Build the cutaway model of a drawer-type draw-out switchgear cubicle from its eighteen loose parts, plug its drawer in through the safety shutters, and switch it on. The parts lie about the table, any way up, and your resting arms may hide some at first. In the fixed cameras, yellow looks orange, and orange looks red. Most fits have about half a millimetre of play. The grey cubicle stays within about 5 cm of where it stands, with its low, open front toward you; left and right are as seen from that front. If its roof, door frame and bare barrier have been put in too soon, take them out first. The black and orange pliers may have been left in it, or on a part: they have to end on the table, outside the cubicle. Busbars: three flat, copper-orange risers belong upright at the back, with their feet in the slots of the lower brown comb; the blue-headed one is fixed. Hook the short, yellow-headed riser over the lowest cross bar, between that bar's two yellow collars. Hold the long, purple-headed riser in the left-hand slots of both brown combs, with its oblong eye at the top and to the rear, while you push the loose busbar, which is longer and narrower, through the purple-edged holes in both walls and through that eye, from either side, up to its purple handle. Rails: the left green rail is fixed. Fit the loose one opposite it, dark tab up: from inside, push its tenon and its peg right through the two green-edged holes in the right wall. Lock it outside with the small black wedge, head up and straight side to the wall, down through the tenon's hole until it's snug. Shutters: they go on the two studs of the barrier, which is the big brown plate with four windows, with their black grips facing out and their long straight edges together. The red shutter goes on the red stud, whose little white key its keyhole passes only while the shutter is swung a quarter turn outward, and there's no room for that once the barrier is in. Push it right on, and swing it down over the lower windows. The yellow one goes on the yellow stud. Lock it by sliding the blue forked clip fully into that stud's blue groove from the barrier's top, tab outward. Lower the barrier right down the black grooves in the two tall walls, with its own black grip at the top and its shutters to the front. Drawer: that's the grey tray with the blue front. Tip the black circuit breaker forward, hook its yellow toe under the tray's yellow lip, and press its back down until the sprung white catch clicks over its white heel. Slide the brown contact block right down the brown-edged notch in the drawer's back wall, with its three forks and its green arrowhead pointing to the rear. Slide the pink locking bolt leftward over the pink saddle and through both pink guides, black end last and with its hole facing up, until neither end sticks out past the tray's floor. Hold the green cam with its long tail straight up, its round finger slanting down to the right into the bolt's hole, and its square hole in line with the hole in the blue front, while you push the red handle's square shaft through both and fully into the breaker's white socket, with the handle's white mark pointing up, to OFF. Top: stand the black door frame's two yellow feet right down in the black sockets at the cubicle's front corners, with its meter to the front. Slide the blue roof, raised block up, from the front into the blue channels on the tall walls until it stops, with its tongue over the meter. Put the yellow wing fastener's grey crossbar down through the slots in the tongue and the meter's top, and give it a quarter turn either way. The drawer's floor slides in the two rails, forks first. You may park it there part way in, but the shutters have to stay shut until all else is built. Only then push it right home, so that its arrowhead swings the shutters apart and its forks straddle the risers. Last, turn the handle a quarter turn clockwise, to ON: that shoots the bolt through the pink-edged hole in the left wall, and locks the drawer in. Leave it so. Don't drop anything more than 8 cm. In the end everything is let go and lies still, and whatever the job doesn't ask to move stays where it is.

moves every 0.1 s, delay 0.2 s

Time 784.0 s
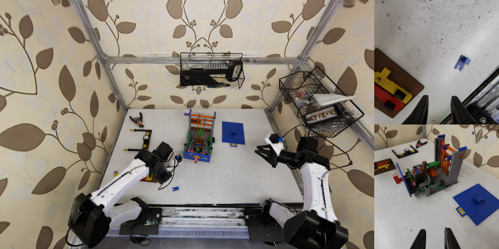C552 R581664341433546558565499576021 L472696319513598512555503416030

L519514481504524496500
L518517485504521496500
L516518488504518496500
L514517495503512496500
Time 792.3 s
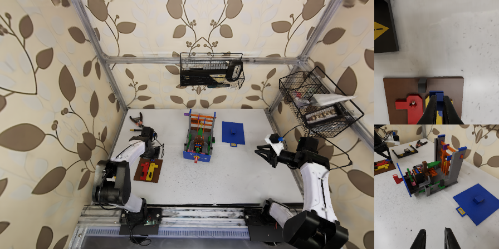C552 R581664341433546558565499576021 L446709355502597524599501489009

L496507504
L496506502
L496503502
L496501502
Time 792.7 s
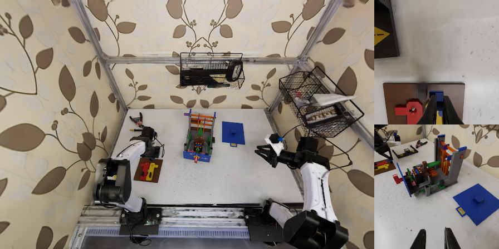C552 R581664341433546558565499576021 L446710356502597524599501490009

L496500502
L496500502
L496501501
L496501501
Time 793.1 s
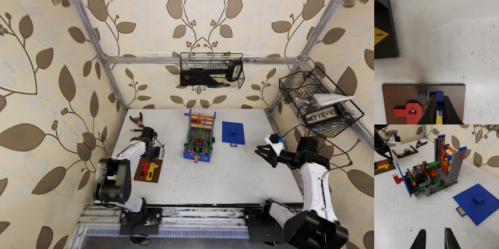C552 R581664341433546558565499576021 L446710356502597525599501490009

L497500501
hold
hold
hold
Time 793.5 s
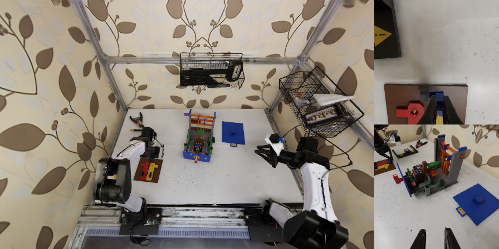C552 R581664341433546558565499576021 L446711357501597525600502491009

hold
L500502500
L501504500
L501507500
L502509499501500500492
L502509499
L503508500
